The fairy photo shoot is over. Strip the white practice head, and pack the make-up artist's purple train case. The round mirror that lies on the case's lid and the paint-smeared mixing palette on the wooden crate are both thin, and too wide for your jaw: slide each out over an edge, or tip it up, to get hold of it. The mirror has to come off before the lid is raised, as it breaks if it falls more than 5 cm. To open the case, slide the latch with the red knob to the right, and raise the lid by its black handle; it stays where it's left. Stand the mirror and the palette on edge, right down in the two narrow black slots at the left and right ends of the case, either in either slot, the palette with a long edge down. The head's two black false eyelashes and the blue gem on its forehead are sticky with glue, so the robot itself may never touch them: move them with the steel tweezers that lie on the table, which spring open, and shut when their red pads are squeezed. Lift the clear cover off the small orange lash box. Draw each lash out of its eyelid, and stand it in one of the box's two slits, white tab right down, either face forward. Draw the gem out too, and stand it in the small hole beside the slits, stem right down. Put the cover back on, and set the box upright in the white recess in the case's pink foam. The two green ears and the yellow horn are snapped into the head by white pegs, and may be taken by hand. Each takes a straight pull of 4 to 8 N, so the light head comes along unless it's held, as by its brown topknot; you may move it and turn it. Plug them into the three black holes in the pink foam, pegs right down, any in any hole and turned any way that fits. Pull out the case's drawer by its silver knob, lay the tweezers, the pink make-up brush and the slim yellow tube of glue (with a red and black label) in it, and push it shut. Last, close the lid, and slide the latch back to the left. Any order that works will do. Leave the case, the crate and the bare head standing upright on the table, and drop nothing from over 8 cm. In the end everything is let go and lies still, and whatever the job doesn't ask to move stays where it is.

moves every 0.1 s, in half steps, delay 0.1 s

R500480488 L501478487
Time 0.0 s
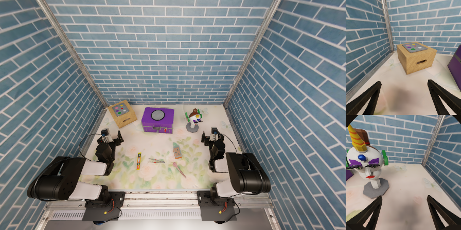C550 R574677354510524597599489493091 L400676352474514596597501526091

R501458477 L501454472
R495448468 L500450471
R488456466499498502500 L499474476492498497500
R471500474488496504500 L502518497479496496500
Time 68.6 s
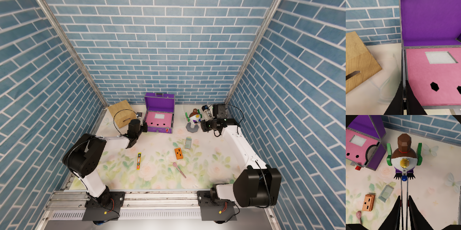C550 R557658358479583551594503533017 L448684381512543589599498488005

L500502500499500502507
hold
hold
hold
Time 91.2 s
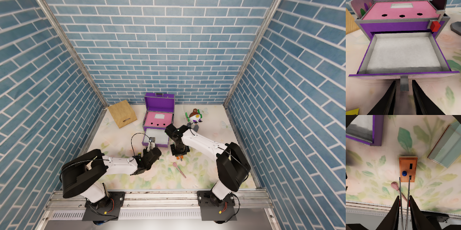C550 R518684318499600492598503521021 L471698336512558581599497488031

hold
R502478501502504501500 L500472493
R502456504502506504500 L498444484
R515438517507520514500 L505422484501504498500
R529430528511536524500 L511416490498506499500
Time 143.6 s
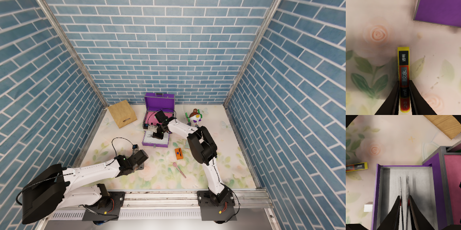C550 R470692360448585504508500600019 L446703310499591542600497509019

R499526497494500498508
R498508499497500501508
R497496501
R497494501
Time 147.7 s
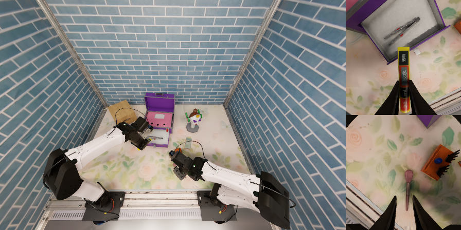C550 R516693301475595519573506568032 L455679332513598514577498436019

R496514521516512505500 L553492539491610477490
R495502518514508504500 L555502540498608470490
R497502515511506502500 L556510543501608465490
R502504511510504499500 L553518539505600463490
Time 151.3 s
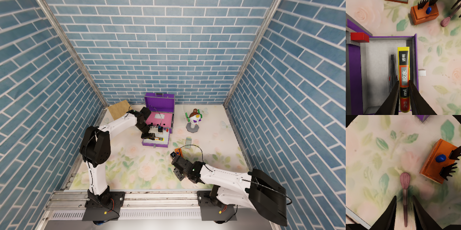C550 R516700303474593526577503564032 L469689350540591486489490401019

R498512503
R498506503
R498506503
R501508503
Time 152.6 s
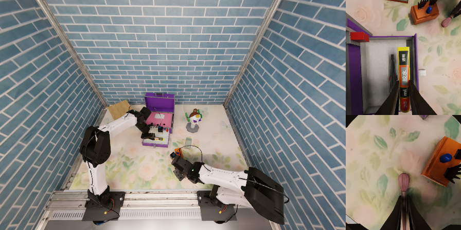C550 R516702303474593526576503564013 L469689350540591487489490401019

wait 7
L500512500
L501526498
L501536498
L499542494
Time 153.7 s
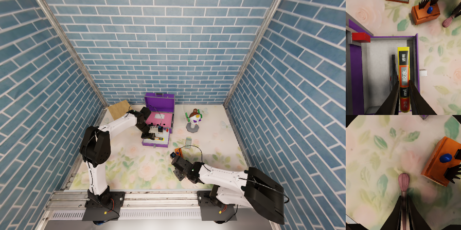C550 R516702303474593526576503564013 L469689350540591487489491401019

L499542494
L499532494
L499530494
L499530494
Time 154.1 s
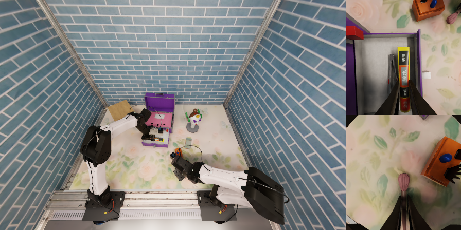C550 R516702303474593526576503564013 L469693350541591488489491401019

L499534494
L497538493
L497534493
L498526492
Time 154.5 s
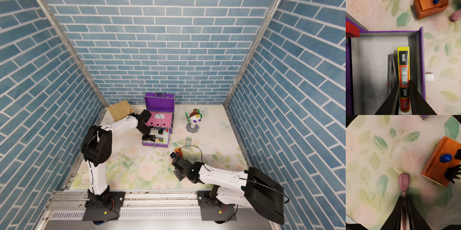C550 R516702303474593526576503564013 L469695350541591488489492401019

L497520493
L497518493
L497518491
L497518491
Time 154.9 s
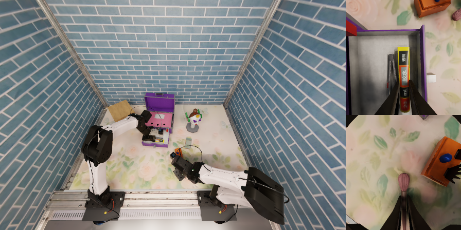C550 R516702303474593526576503564013 L469696350541591488489492401019

L498516492
L498508496497498501514
L500502500500498500506
hold
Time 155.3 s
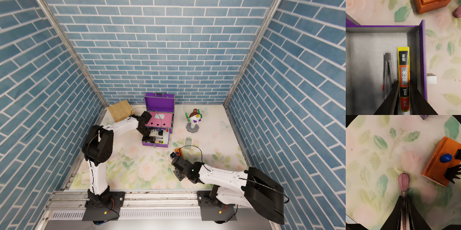C550 R516702303474593526576503564013 L469698349540591487489491401024

hold
hold
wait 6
L499468497
L499440497
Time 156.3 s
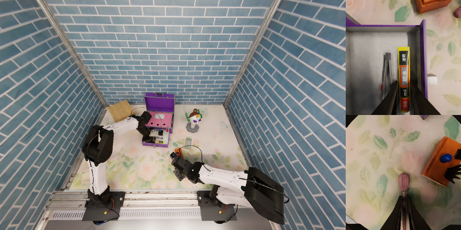C550 R516702303474593526576503564013 L469699349540591487489491401025

R500472500 L493410496500496500500
R500442500 L489386498503492499500
R490422515501494498490 L461366487506472499500
R474410533504488500490 L433362475506454502500
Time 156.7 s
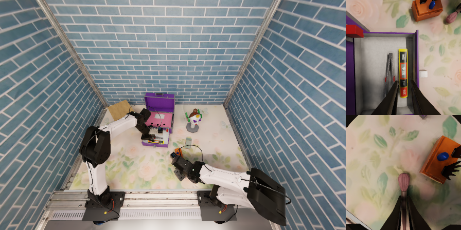C550 R517699303475593526576503564013 L468689349540591488492490401025

R455428559505476496504 L404378464506434502500
R442448575505466492500 L390398460505422503500
R427462591508456488500 L384426458504412500500
R416462600510450492500 L382438464506408499500
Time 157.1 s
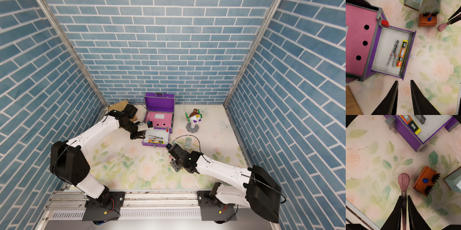C550 R510688314474593527571500570013 L453670343541591506524496403025

R407458607513446494500 L380446468508404495500
R404460607515444495500 L380444475514402493500
R405466606515442495500 L381460478518402490500
R407472604516442494500 L381476478519402489500
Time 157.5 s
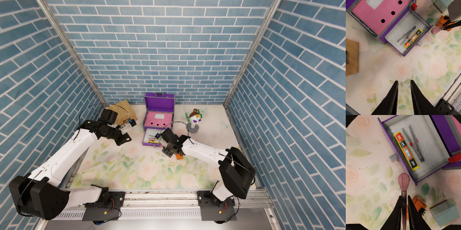C550 R495684334472593526554493584013 L433663334534590527566498425025

R409476603516444494500 L380478479520402487500
R410480602516444494490 L378470483524402485500
R416486596516446494490 L418468497521432490500
R421494589513448494504 L457472508516462494500
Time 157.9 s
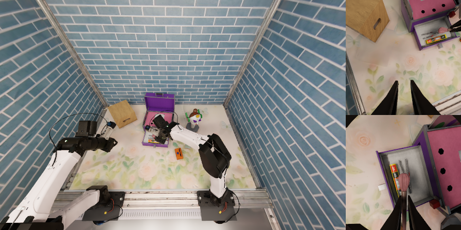C550 R480681353469591526532484593013 L415661326520586548594497467025

R440504564510458495500 L488482518510486499500
R457510541506466494500 L495488518507494500500
R477524514502476497490 L498488518508498503500
R484530502501484498490 L496486517508500503500
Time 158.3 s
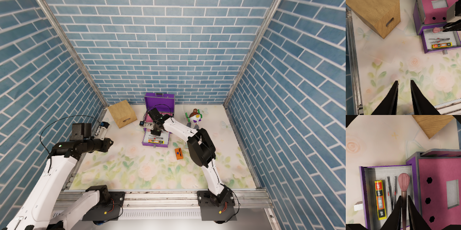C550 R470683366467590526514477596013 L412660325516584552597496477025

R489522498499490502504 L497488515508500503500
R491514499499494502500 L500488512506500502500
R490508501498496503490 L500490507
R490508501 L501492503
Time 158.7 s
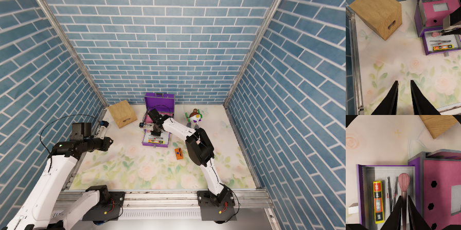C550 R470685366467591525510477597013 L411659327515583554598497478025

R490506501498496503504 L502494501
R490506501 L502494501
R490504501 L502494501
R492498502501498503490 L502494501
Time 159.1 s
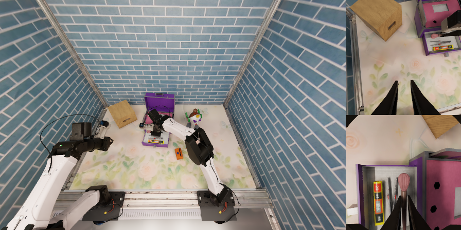C550 R469687365467591523509478597013 L412659327515583554597497478025

R492492505
R494488506502500504504
R495490504
R498492503502500501490
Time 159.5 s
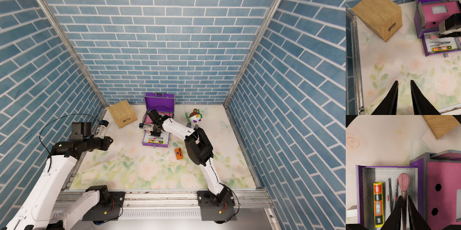C550 R469687366466591523509478597013 L412658328515582555597497478025

R499496502
R500496500500500500504
hold
R504502498501500498490
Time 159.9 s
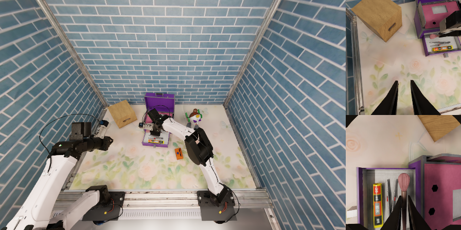C550 R468686366465590524509477597013 L412658328515582555597497478025

R504502498
R504502498500500500504
R504504498
R504502498
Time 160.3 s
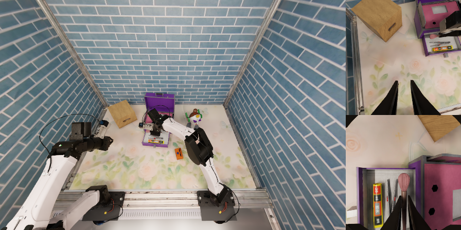C550 R468686366465590524509477597013 L412658328515582555597497478025

R504504498498500499490
hold
R501498498500500500504
hold
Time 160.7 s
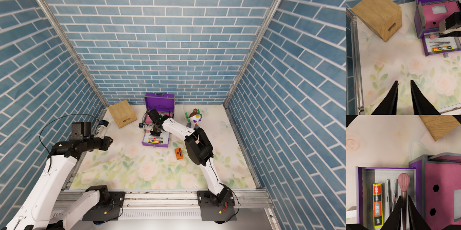C550 R468686366465590524509478597013 L412658328515582555597497478025

R503512499
R502522501500502500490
R501520503
R498520506502500501504
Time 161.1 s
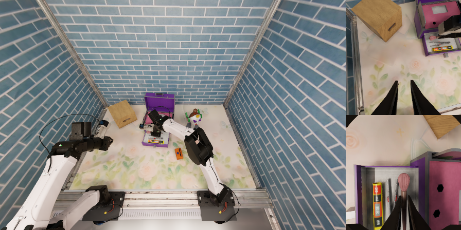C550 R469688366466591523508478597013 L412658328515582555597497478025

R497522508
R498528506
R498524503500500500490
R498526503
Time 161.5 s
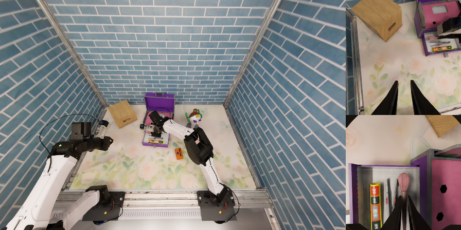C550 R469690366465590524509477597013 L412658327515582555597497478025

R498528503500500500504
R499536502
R498538503
R498534503498500499490
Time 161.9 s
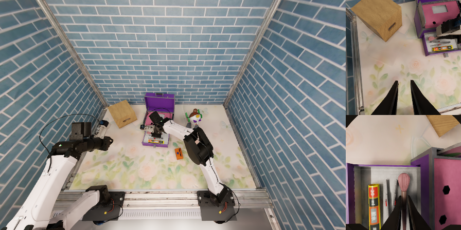C550 R469692366464590525509477597013 L412658327515582555597497478025

R498528503
R499522502497500498504
R499518502
R498518499
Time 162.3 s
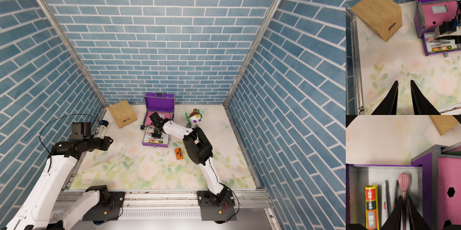C550 R469693367464590525509477597013 L412658327515582555597497478025

R498516499498500499490
R497512501
R497506501500500500514
R497502501500500500506
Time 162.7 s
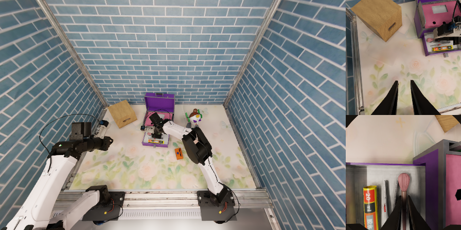C550 R469696366465591524509478597014 L412658327515582555597497478025

hold
hold
hold
hold
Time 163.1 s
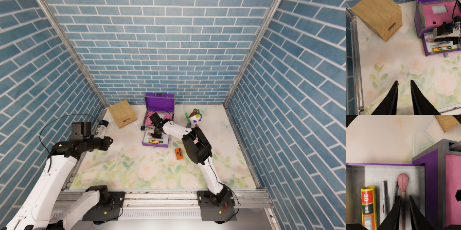C550 R469696367465590524509477597019 L412658327515582555597497478025

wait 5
R501470498 L523506501501500503500
R501440498 L547510502503498507500
R508414498 L564522504505494508500
R518402495499502497500 L558532506507486507500
R547406483495504492500 L544540509507480507519
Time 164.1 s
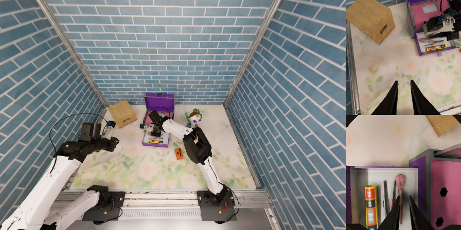C550 R469689367466591523509478597019 L424660327516583554596500472025

R568404475495506490500 L536536514508478505519
R583406475496508488500 L531532518511478505511
R593416477497510486500 L533534519512480503500
R599432476496508483500 L534538517512482503500
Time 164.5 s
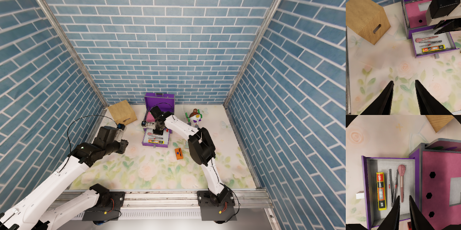C550 R476681365471594520510483598019 L431664327512581557597504475043

R605448470493508481500 L539538518513482501500
R587464473494506484500 L525528516512484500500
R590476468492506483540 L530532517514484500500
R594482465493506481540 L537536517517484499500
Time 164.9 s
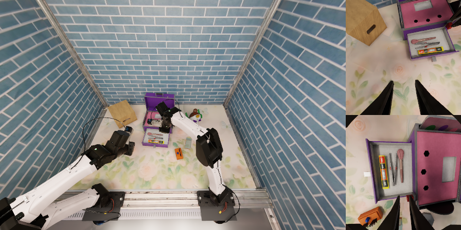C550 R488675363477596517513486598028 L439668327509579561597506478043

R606484461491506480540 L551546514519486500500
R588480471494506484532 L537538512516486501500
R587484473495506485523 L539534518519484496500
R589492469494504484508 L545536519524484492500
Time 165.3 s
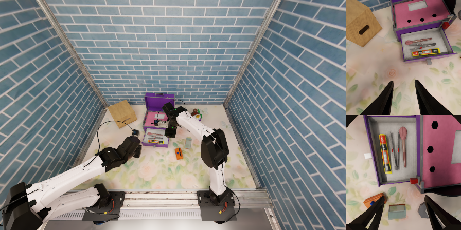C550 R499675359484598512516491598085 L447674327508576565598507479043

R602502464490506482500 L555550519527486491500
R585494472494504484500 L541540514522488492500
R582500472494504487500 L540534519524486489500
R582508469494502487500 L546530520527486484500
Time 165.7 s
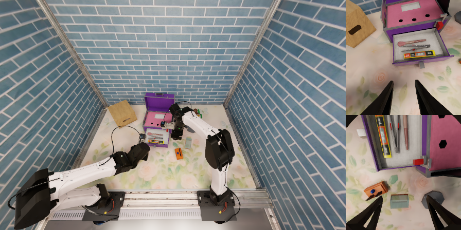C550 R511678356491599506519496598089 L456682328508570571598507482043

R593518463491502485500 L554546516529488485500
R577510473494502487500 L538540511522490488500
R567512477495502490500 L530528517520490487500
R557514478497500491500 L522516521520488487500
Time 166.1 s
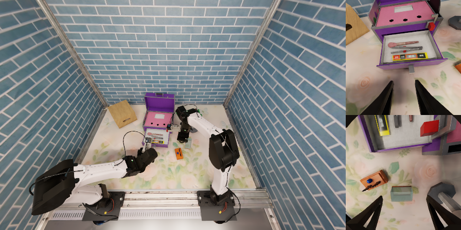C550 R522683353496600500522501598089 L465689329511563577599503483043

R557520475497500491500 L519522519518490490500
R554516483498500492500 L513526513514492493500
R545508486502500494500 L508522510513494494500
R532506492505498496500 L500518514509494497500
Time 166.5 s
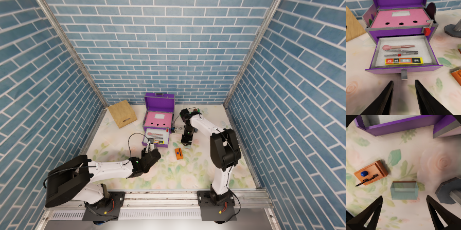C550 R530689350499600494524506597089 L471692332513557581599498486043

R522506492505498496500 L494518517507494500500
R516504494505498496500 L488520518506494502500
R515502495505498496500 L486520517505496503500
R517506492505498496500 L484520521504496505500
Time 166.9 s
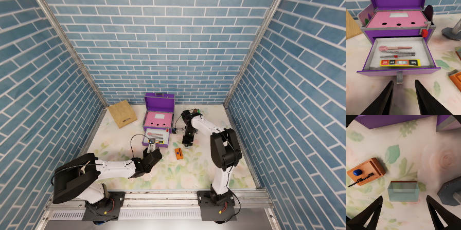C550 R531691350499600495523505597089 L473693333514555583599496486043

R518510490503498495500 L483520520504496505500
R518508490503500495500 L485520516503498507500
R518500495503500495500 L486518510501498506500
R517496496 L486514507501498506500
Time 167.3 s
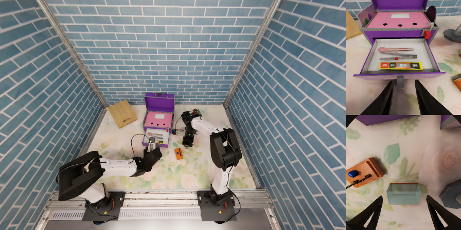C550 R531693350499600495523505597089 L472694335513553584599496487043

R516496494 L485514505500498507500
R517496492 L485514505500498507500
R517496492 L483514504500498507500
R514494493 L483514504500498507500
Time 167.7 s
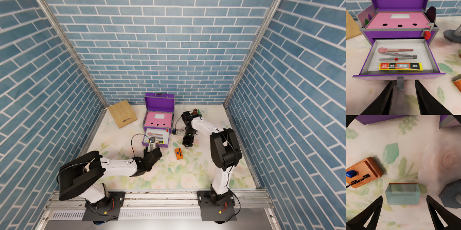C550 R531693350500600495523504597089 L473694336513553584599496487043

R509490494 L486512503
R504488498 L488512500
R501492498 L491508499
L494504498
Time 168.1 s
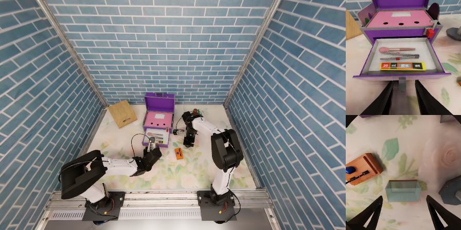C550 R533692350501600497523503597089 L471696336512554584599498488043

R500502496 L496500500
R500502496
R500502496
R500502496
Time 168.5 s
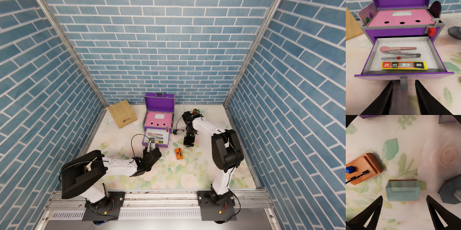C550 R533692350502600497523502597089 L471696336511554584599499488043

R499502497
hold
hold
hold
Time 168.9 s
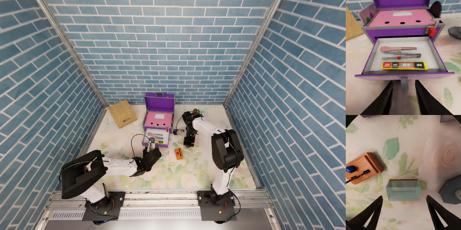C550 R533692349502600497523503597089 L471696336511553584599499488043

hold
R497508498
R495514497
R493522496
R494528501
R493532507
R492538509
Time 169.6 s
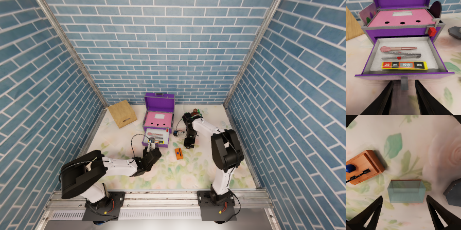C550 R534694348502600495523504597089 L471696336511553584599499488043

R492532509
R492526509
R492518509
R493514507
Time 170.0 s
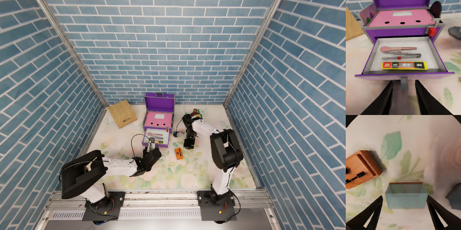C550 R533697348502600496523503597089 L471696336511553584599499488043

R494514506
R494514506
R495514504500500500481 L501504513
R496508502500500500481 L503508525
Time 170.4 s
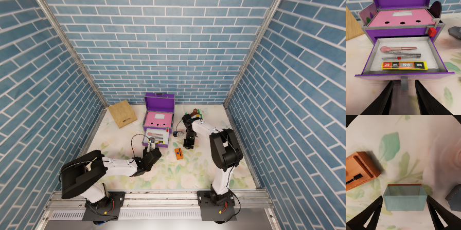C550 R533698349502600496523503597085 L471696336511553584599499488043

R496502502502500501489 L506508549
L515504569
L526494588500504496500
L530486598502506494500
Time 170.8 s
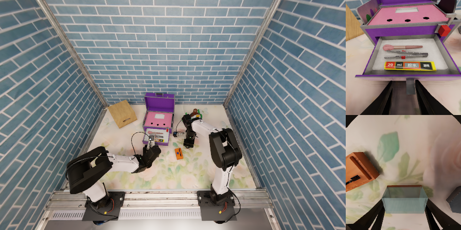C550 R533698349502600496523503597073 L469699343507555583600501491043

L528486575502508494500
L528488568503510495500
L529490562503510495500
L530492564502510497500
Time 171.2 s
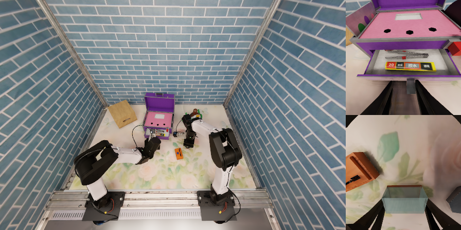C550 R533698349502600496523503597073 L470698354507555583600500492043

L527490553503508495500
L526488545503508495500
L523490539502508494500
L523490539502508494500
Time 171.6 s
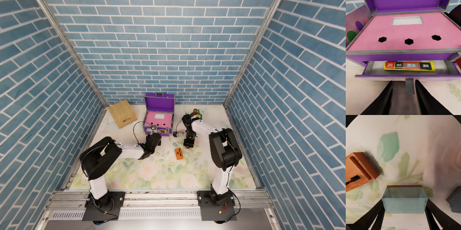C550 R533698349502600496523503597073 L471698361508555583600500491043

L522490536502506494500
L521490530502506497500
L520492527502506497500
L518494528502506497500
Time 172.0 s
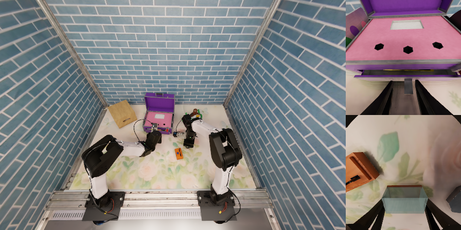C550 R533698349502600497523503597073 L472698365508554584600500490043

L517494530500506496500
L515494524500506496500
L516494520500506496500
L515494514
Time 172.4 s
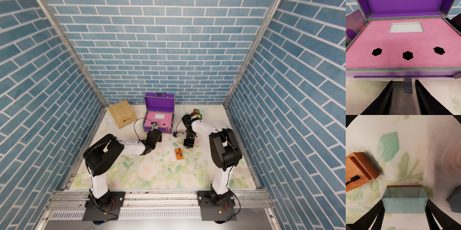C550 R533698349502600497523503597073 L472698367509554584599499490043

L516496513
L516494513
L516494513
L512496510
